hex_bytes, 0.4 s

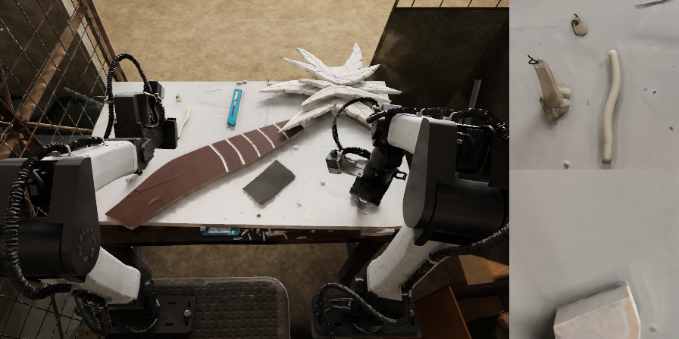R 261 692 378, 1 100 -2, 55 1 83, 52. L -225 613 531, 6 61 79, 100 0 -7, 45. Camera 705, -1 84 55, 100 1 0

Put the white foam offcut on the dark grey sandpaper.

7FB80080180580D807A0180080080080080080081E
